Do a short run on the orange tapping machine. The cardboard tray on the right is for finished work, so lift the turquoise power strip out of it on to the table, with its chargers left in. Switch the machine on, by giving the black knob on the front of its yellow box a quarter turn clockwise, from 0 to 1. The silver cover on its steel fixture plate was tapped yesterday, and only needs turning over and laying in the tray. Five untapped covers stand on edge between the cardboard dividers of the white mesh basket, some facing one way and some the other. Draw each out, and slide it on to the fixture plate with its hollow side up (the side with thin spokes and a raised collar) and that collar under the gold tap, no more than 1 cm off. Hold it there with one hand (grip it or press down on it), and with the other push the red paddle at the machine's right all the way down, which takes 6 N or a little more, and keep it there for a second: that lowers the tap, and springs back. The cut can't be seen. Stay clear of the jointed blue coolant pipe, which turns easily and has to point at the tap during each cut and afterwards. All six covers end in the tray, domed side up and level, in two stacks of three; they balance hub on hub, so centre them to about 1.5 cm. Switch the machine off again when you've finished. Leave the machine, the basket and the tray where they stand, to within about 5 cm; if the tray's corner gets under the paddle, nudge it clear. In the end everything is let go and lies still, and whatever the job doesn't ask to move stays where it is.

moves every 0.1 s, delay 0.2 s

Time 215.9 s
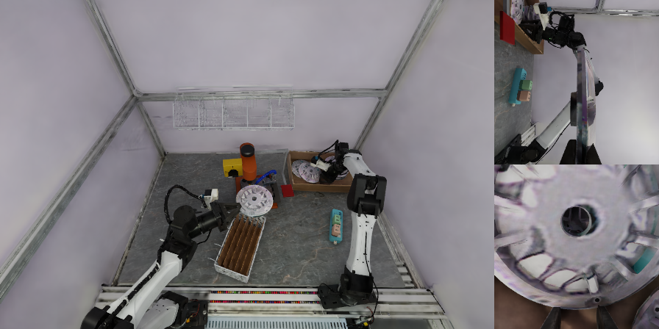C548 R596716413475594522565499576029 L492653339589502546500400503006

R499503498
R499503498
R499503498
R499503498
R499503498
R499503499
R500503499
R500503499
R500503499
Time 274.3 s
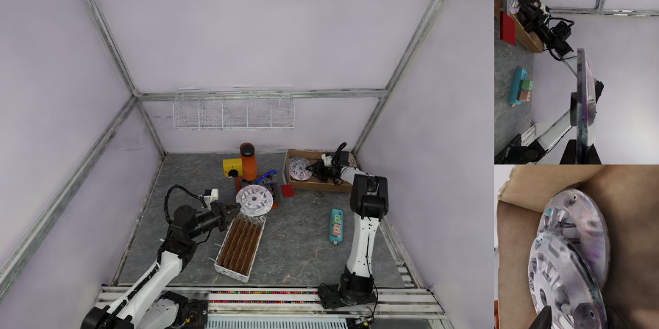C548 R581712426440557556562578487039 L492653339589502546500400503006

R505483502503505506481
R506476505504506506486
R507470507505506506480
R507471506504508505483
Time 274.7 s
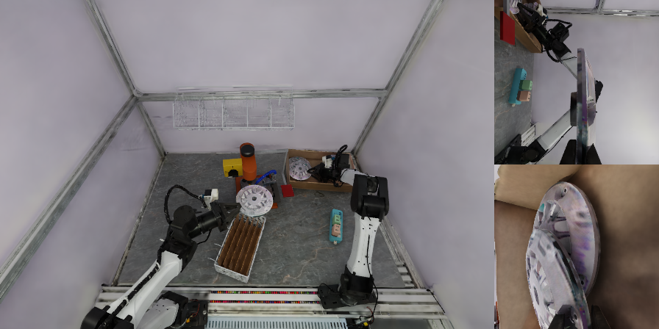C548 R580713425437554556556581485018 L492653339589502546500400503006

R509476505501510504488
R514489504497513502494
R517491505497513502495
R515485505499512501495
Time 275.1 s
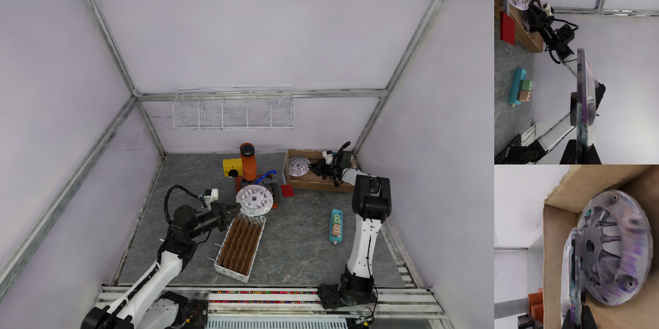C548 R577703426431543558547588491006 L492653339589502546500400503006

R514481506500510500495
R514478507501509499495
R514478507502508498495
R514478507503508498495
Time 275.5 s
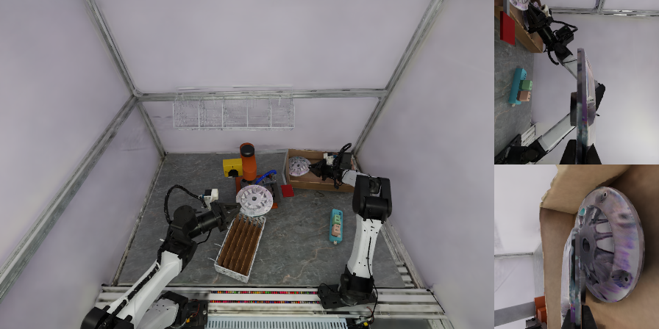C548 R577703426431542560542590485006 L492653339589502546500400503006

R513478507504508497495
R513478507504507497495
R513478507505507496495
R513477507505507496495
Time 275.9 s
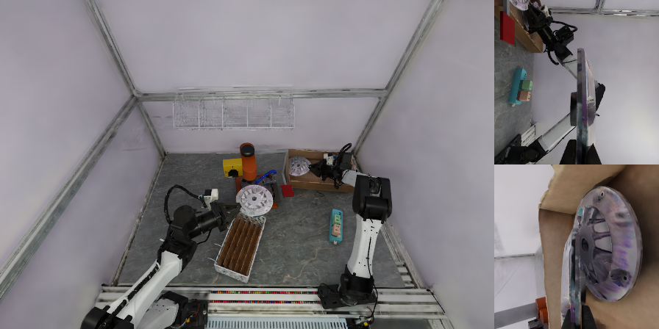C548 R578703425432542560540590483006 L492653339589502546500400503006

R513479507505506496495
R511483507505505496495
R509492506503503498495
R507499504
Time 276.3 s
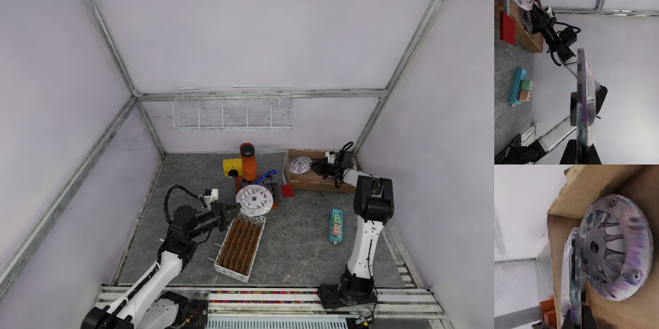C548 R579698426435542563542589484006 L492653339589502546500400503006

R504501502
R503501502
R502501502
R502501502
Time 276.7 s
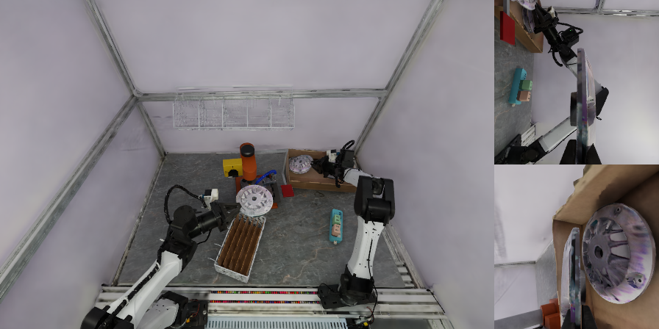C548 R579698427436542564542589484006 L492653339589502546500400503006

R501501501
R500501501
hold
hold
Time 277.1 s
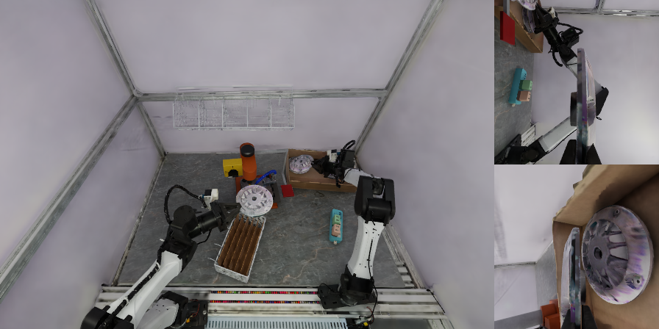C548 R580698427436542565542589484006 L492653339589502546500400503006

R498503505501503502495
R497505509502506503495
R496508511502508505495
R496515510500509505495
R494520506498507505495
R493522505497506504495
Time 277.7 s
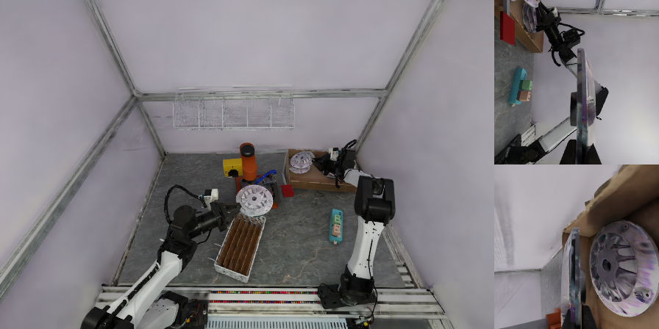C548 R581694431439536571539591487006 L492653339589502546500400503006

R495524504497506504495
R497523503497506503495
R497524503497505503495
R497524503497505502495
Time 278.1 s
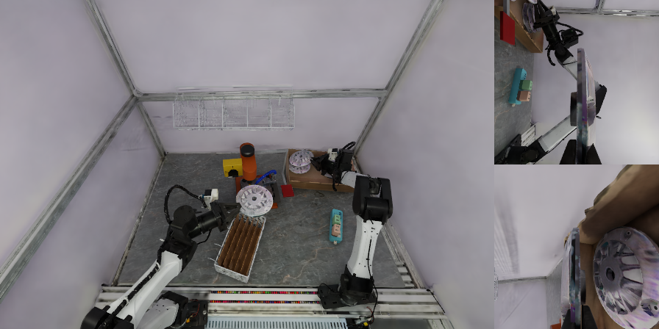C548 R580696433442533574534593486006 L492653339589502546500400503006

R496523502497504502495
R496521500497503501495
R496519498497502501495
R496518497497502500495
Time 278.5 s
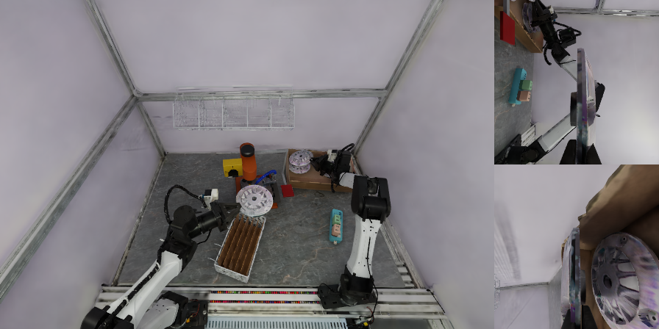C548 R580698434443532576532593485006 L492653339589502546500400503006

R496519496497501500495
R496519496497501500495
R497517497497501500495
R498512498
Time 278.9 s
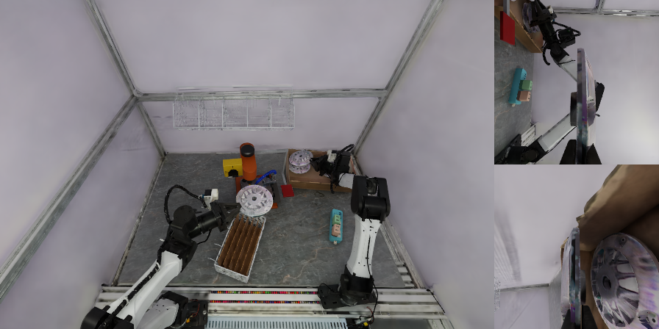C548 R580699434444532577532594484006 L492653339589502546500400503006

R500504500
hold
R501497501
R500497500
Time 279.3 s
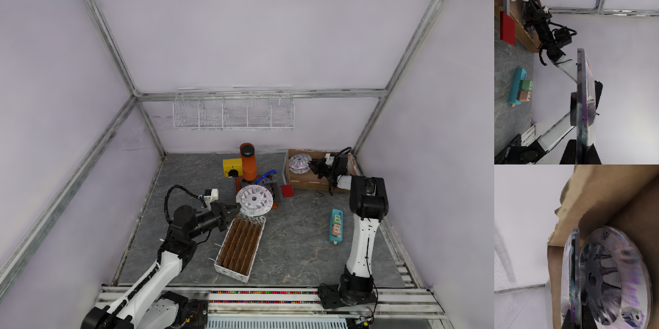C548 R579703433445534576531593481006 L492653339589502546500400503006

R500498500
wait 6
R499500500
R498501500
R497503501
R496504501
R496504501497499498514
R497505500494499497511
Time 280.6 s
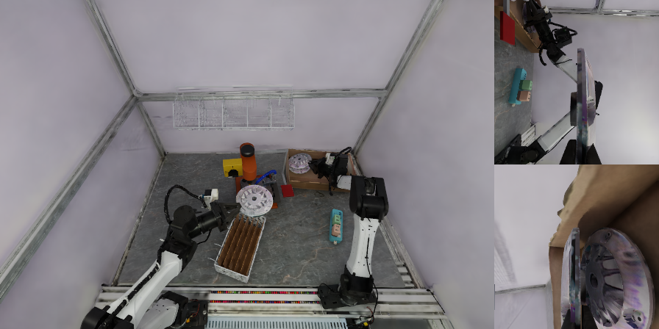C548 R579703434445533576531593482006 L492653339589502546500400503006

R498506501492499495519
R499505501490499493510
R498505501489498492517
R498507499488498492511
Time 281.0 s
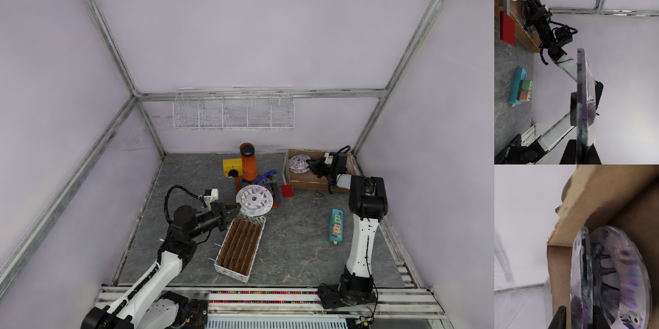C548 R578703434445537575533592479023 L492653339589502546500400503006

R498509498487498492516
R498513496487498492511
R499518495486498492506
R500523493485499492500
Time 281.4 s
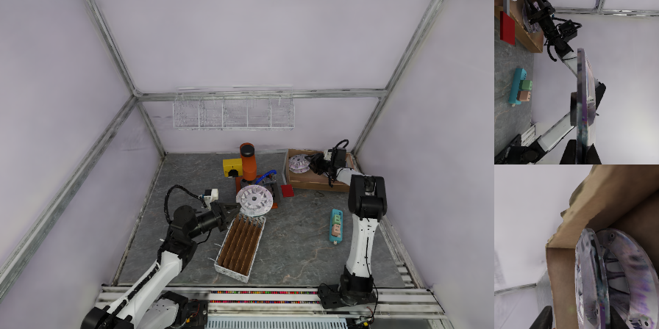C548 R577701436446544571539588474044 L492653339589502546500400503006

R500528493484499491500
R500530491484498491500
R500527491486498493500
R500523491489499495500
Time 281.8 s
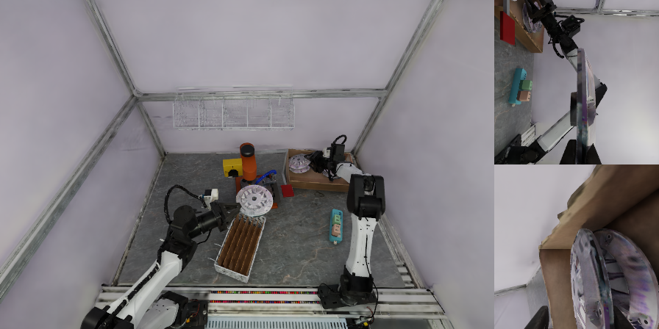C548 R577702437449555567546583467047 L492653339589502546500400503006

R501519489491499497500
R503517489493499498500
R505515488494499499500
R507515486494499499500
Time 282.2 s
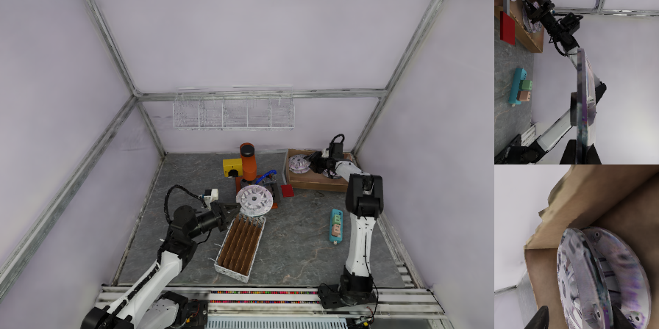C548 R578704436450559564548580464047 L492653339589502546500400503006

R508514483493498498500
R510511482493497498500
R513506480493495497500
R514503477492494498500
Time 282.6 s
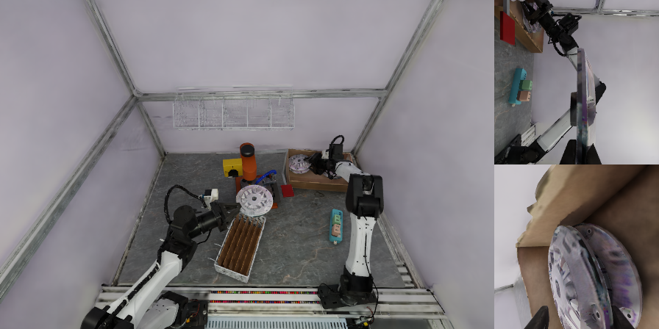C548 R578706435450560563549579463047 L492653339589502546500400503006

R512495477493492499500
R510485478495491500500
R507470482497491501500
R504460483499492502500
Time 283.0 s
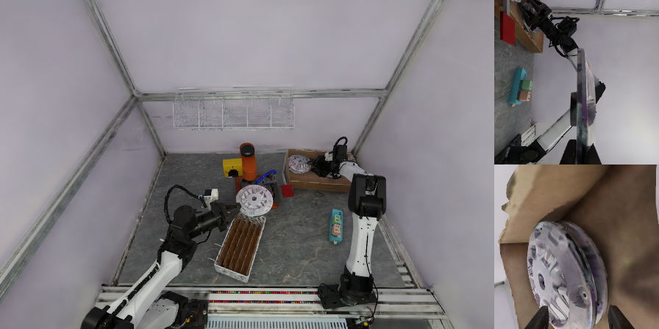C548 R583708431450564558552576462047 L492653339589502546500400503006

R500464485499494502500
R498473486499496502500
R497484488497497502500
R498491489496497501500
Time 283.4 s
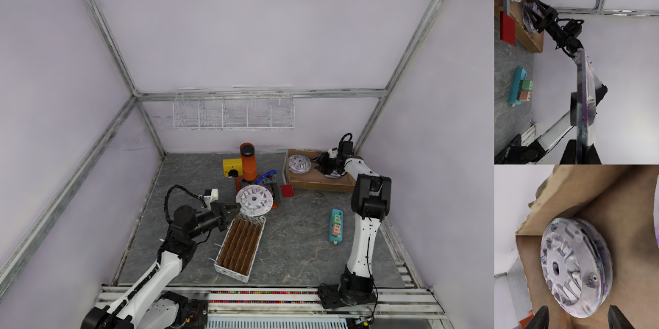C548 R585700429447563557554577466047 L492653339589502546500400503006

R498493489496497501500
R498492490497498501500
R499495491497498501500
R500495492
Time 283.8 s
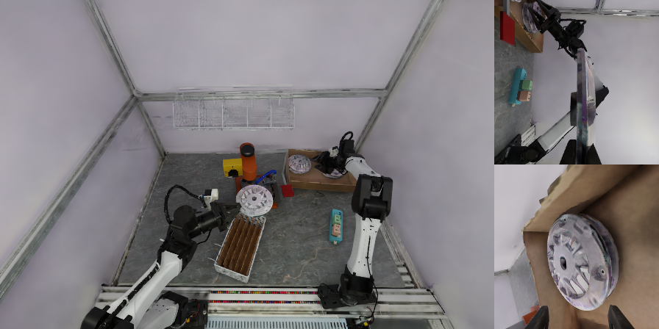C548 R584699428446563555555577466047 L492653339589502546500400503006

R500495495
R500496498
R500497500
hold
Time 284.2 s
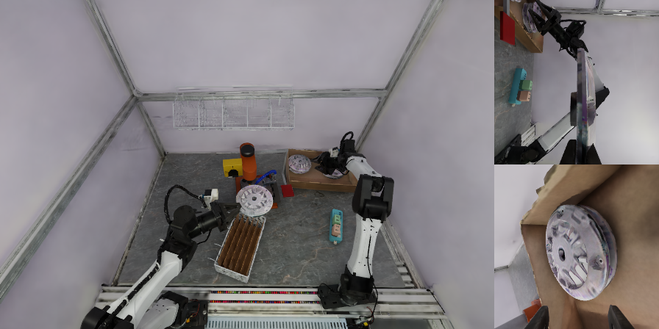C548 R584698426445564553554576465047 L492653339589502546500400503006

hold
hold
R501491499501500502505
R502481497503499503505
R503464487505497507513
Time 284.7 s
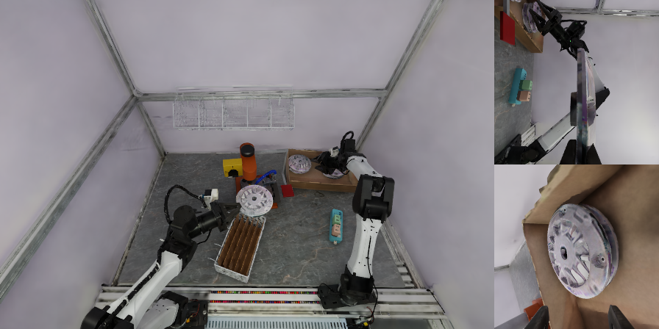C548 R584698426445564553554576465049 L492653339589502546500400503006

R503450477507496511510
R496452460508492514512
R489464446507489516508
R482476435506486518512
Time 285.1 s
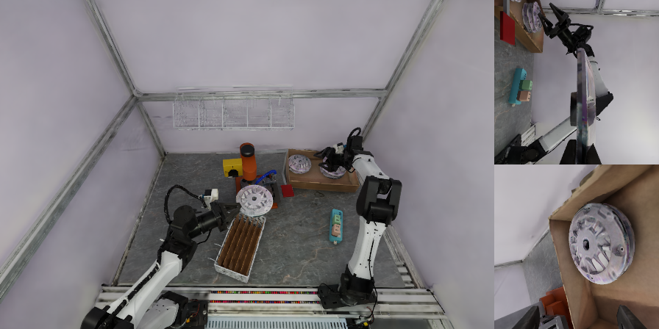C548 R586685423440557556550582471063 L492653339589502546500400503006

R478480432506484520509
R474479431506483520511
R471475431507482520507
R463476431506482520507
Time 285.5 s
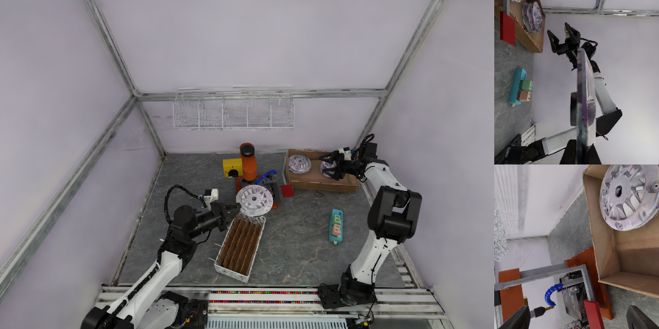C548 R582674402426542552539590482077 L492653339589502546500400503006

R458480430503483520500
R453486435500485518500
R450488442499486515500
R452492453498488512500
